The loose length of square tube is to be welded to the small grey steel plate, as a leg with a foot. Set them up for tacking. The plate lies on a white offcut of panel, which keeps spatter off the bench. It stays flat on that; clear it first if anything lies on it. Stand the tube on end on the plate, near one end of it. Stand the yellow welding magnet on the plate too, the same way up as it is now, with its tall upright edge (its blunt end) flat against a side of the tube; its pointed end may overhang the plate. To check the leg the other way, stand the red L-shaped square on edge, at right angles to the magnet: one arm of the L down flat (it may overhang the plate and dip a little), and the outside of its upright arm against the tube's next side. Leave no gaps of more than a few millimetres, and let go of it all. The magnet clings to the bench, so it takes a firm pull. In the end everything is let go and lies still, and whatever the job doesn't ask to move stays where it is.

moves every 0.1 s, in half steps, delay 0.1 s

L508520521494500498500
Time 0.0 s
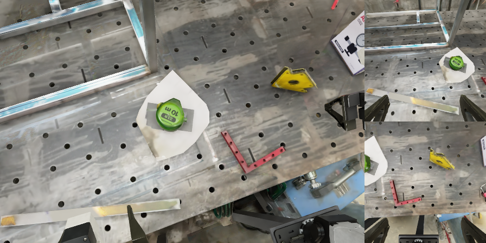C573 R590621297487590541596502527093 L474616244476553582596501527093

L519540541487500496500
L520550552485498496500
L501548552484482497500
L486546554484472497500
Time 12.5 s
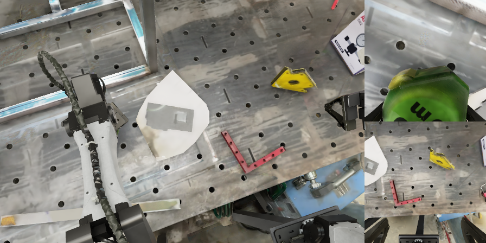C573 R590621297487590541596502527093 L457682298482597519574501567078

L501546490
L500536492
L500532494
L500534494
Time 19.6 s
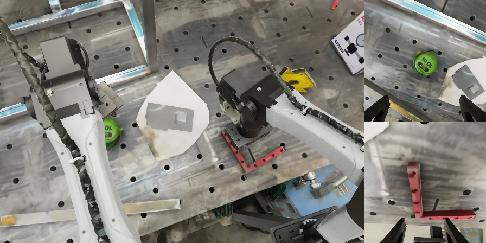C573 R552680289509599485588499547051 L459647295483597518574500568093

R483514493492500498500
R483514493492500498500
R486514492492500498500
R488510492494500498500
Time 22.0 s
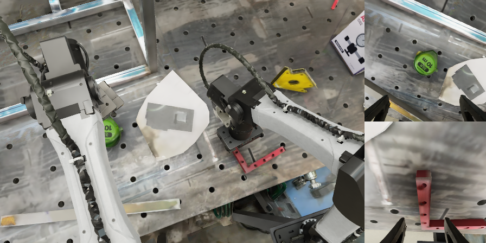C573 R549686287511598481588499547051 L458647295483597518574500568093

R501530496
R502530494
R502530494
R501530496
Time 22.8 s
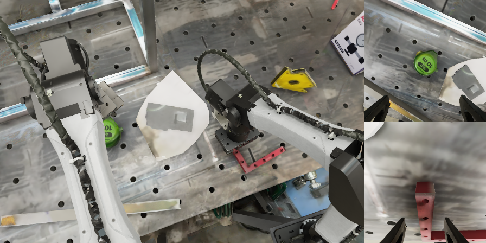C573 R549691287510598482588500547051 L458647295483597518574500568093

R504510495
R501506496
hold
hold
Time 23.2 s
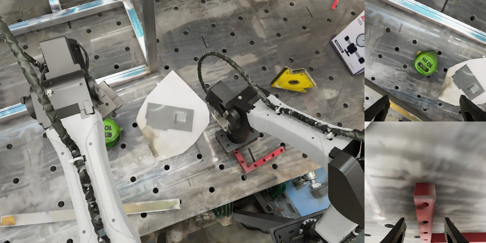C573 R549692287510598482588499547051 L458647295483597518574500568093

hold
hold
hold
R502500501498500499460
R502500501498500499460
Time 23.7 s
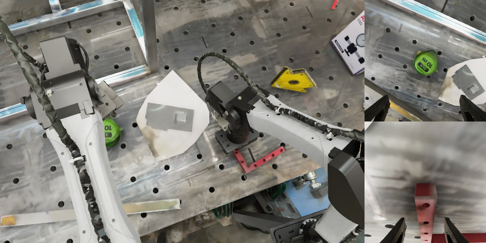C573 R549692287510598482588500547042 L458647295483597518574500568093

R502498501498500499469
R500498500500500500485
R500498500500500500485
R500498500500500500485
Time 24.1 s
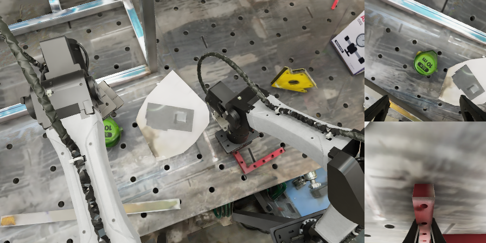C573 R549692287511598481588500547016 L458647295483597518574500568093

R500470500
R500440500
R477408514507494510490
R456384529516488523490
R437386538525482534490
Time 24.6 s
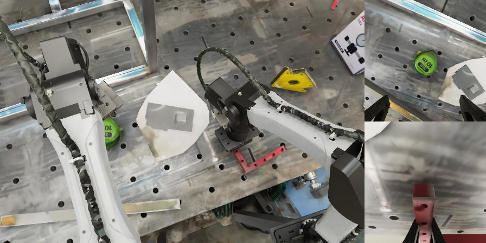C573 R547687288510598481588501547016 L458647295483597518574500568093

R426394539530478540490
R422412538530476540490
R419424543531474542490
R432438539527480535490
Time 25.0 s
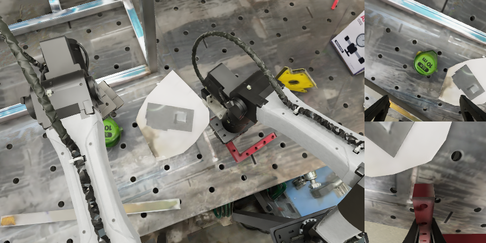C573 R538676293495599491583509555016 L458647295483597518574500568093

R429430544531480538490
R421420550534478541490
R429422544532482539490
R421416548536480542490
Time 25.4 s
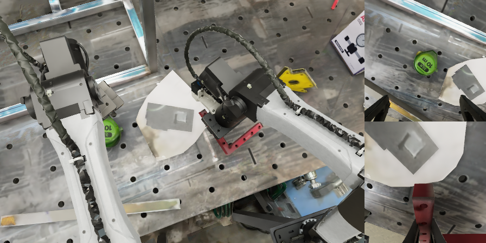C573 R530672297483599497577515562016 L458647295483597518574500568093

R417412549537478544490
R426416545534482541490
R419412549537480546490
R415410550540478549490
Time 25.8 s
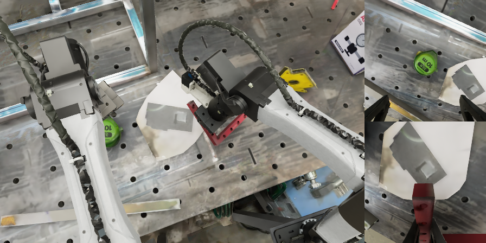C573 R522668301471596504570519569016 L458647295483597518574500568093

R411408549544474555490
R409408548548474558490
R416418538549472560490
R424426532549472560490
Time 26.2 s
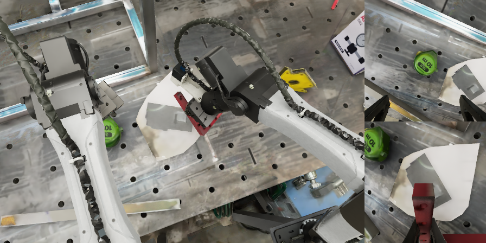C573 R513665306454588511560522577016 L458647295483597518574500568093

R428430527549472560490
R429424529552472563490
R428418531554474566490
R430412532557474569490
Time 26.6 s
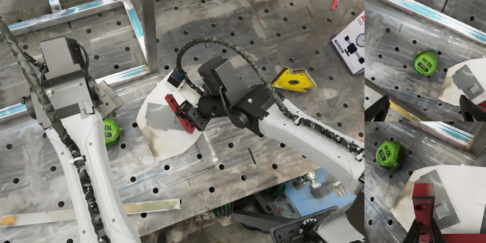C573 R507668306437576514547523585016 L458647295483597518574500568093

R429406529557472569490
R430410525557470569490
R434416520553470568490
R439428524554472566490
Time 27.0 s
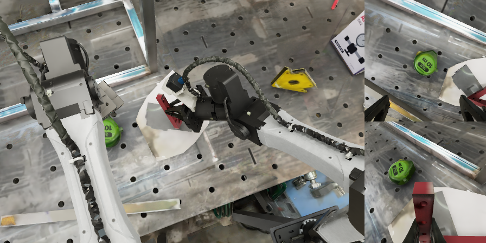C573 R499666307419557517533519593016 L458647295483597518574500568093

R452444523546478555490
R465448521541484545490
R476446518535488537490
R483450516530490532490
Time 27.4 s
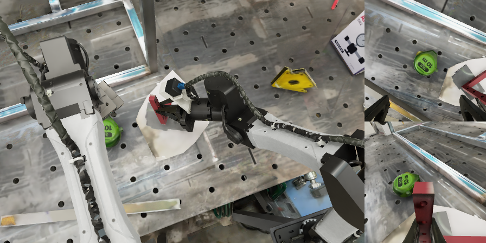C573 R494667308409539514521513597016 L458647295483597518574500568093

R485454514527492529490
R487460515526494526490
R490464514524496524490
R492460512522496523490
